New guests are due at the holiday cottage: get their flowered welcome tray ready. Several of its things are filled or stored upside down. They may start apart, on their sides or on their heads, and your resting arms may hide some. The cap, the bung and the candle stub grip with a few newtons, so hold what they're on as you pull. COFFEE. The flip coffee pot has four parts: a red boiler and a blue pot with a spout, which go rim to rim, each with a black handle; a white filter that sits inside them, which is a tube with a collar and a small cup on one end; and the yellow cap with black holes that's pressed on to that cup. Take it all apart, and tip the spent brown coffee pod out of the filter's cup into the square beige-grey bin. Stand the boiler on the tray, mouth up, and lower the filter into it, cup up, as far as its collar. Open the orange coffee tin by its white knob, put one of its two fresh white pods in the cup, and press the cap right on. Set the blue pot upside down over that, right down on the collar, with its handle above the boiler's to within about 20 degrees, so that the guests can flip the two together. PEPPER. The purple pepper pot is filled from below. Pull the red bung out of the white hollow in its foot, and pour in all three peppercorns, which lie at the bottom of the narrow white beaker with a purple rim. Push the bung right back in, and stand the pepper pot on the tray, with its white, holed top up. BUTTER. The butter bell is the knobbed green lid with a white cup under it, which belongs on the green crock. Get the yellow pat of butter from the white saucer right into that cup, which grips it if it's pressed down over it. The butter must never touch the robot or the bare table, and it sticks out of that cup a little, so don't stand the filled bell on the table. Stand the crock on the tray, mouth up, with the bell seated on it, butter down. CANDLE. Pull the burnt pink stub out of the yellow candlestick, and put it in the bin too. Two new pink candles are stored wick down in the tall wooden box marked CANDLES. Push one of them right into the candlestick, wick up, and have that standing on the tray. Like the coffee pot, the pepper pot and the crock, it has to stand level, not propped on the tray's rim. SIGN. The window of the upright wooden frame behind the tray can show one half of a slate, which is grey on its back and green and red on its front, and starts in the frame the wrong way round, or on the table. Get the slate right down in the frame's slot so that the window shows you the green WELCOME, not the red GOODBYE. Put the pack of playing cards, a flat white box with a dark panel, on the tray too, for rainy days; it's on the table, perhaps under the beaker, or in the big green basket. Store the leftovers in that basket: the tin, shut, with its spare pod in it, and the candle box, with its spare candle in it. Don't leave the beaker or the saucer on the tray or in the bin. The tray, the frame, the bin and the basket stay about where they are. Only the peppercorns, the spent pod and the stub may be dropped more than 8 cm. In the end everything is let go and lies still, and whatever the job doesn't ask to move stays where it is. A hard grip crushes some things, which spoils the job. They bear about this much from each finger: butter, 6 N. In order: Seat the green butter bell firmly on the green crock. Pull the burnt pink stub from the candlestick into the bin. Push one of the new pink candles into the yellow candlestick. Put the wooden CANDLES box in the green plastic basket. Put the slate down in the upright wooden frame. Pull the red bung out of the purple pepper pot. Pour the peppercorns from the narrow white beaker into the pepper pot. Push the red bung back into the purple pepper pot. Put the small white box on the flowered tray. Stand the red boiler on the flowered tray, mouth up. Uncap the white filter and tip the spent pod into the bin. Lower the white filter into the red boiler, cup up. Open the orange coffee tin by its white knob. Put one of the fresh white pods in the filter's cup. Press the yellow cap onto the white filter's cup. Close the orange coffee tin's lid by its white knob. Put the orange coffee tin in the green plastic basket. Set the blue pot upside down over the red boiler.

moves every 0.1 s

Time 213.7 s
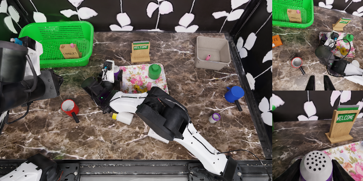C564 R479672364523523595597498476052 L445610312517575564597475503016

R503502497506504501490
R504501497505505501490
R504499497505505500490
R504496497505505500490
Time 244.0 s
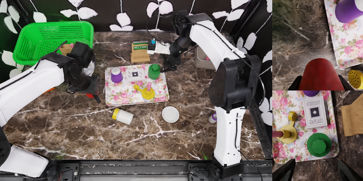C564 R531662362459591499509505599075 L455662331507598520599496486057

R511491499504501501500 L532508509498491504490
R501488502505499501500 L533510507498491504490
R498487500504499501500 L532511505498491504490
R498487498503499501500 L531514503499491504490
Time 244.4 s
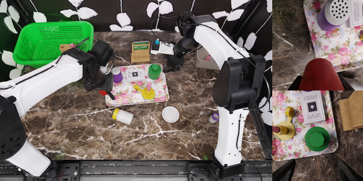C564 R534662363458591501511504599075 L469662334506598520599496490057

R498487498503499501500 L531516503499491504490
R498489497 L519515501499492504490
R498493498 L514520501499493504490
R498499498 L510523501499493504490
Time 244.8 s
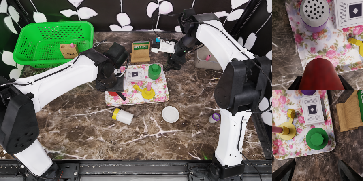C564 R534658363458591504511500599075 L478664334505598520600496494057

R499502499 L511525502500494504490
R499503499 L508526504501495503490
R500503499 L504524504501497503490
R500503499 L499523504501497503490
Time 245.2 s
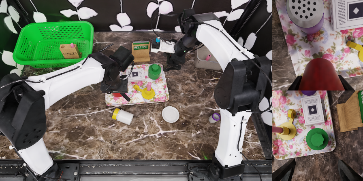C564 R533658363458591504510500599075 L481668334505598521600496497057

R500503499 L496525502500497504490
R499502499 L494525499499498504490
L493526498499498505490
L493526498499498505490
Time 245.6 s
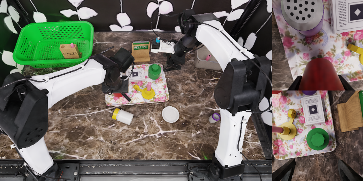C564 R533659362458591504510501599075 L482671335505598521600495498057

L493526498499498505490
L493525498498498505490
L493522497498498505490
L493519498499499505490
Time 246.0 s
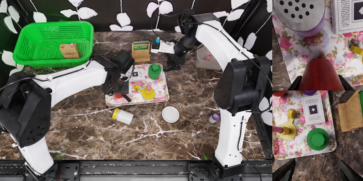C564 R533659362458591504510501599075 L482673335505598521600495498057

L492518497499499505490
L492517497499499505490
L492517496498499505490
L493514497498499504490
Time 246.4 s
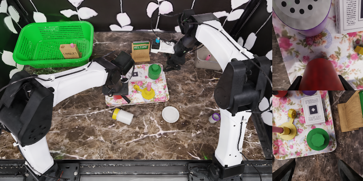C564 R533659362458591504510501599075 L481676335503598521600497498057

L495509498499499503490
L497504499
hold
hold
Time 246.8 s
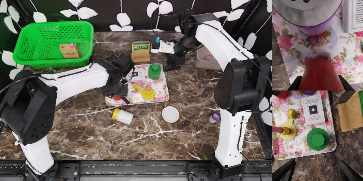C564 R533659362458591504510501599075 L480677335501598521600500499057

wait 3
L500501499
L501503499
L501504500
L501505500
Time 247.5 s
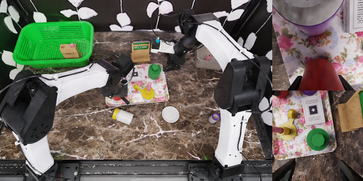C564 R533659362458591504510501599075 L480678335501598521600500499057

L501504500
L501504500
L501502501500500500518
L500502501500500500518
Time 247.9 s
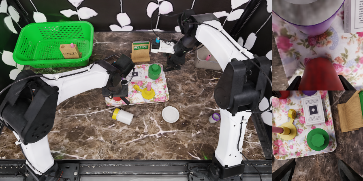C564 R533659362458591504510501599075 L480679335501598521600500499067

L500502501500500500513
hold
L500495498
L499489497
L499476494
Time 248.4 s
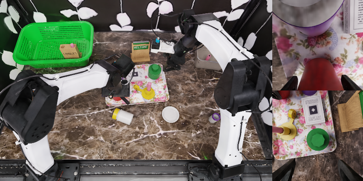C564 R533659362458591504510501599075 L480679334500598520600500499073

L500463492
R496494495499500499500 L501449492
R491487490499500498500 L502439493503500498500
R486478482499501496500 L496438496503498498500
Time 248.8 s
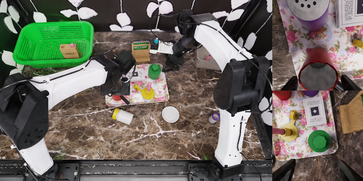C564 R531659361458591502509502600075 L480668332501598520600500499073

R485469477499503495500 L489443498501497499500
R486462473500505493500 L475459504500493500500
R488457471501506492500 L465471509500490500500
R489461468501507492500 L455483515500487500500
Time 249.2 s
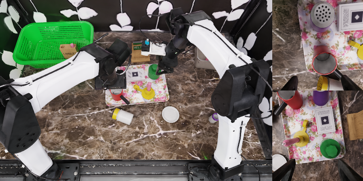C564 R523652353462592500510504599075 L475659334499598520600500506073

R489468466501507491500 L455487518500486500500
R488477465501508491500 L458492518501487499500
R488482466502509490500 L461496517502488499500
R488487467503510491500 L464502516502488499500
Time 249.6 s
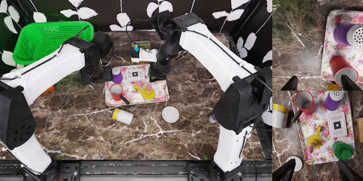C564 R516648341469595499513505599075 L461660340495598519598501521073

R487489469505510492500 L466507515502489499500
R487491472506510493500 L479503512502493499500
R485491476508511494500 L489500508502496499500
R484493478509511495500 L498497504
